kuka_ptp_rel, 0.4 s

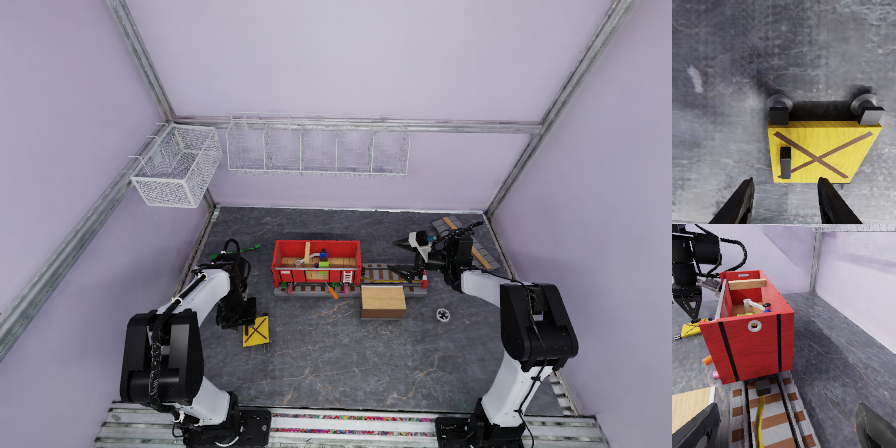R joints 4 111 60 23 -71 -26, 423 -119 154, 25 96 -16, 97 -25 0, 89. L joints 4 93 57 -60 1 -7, 237 317 47, -12 -2 -99, 20 -98 0, 42. Camera -51 50 859, 64 1 -77, 3 -100 1

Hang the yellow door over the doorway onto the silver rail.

R: GRIP(90.0)
L: PTP_REL {A1 0.03, A2 0.33, A3 -0.78, A4 0.29, A5 0.08, A6 -0.04}
L: GRIP(42.5)
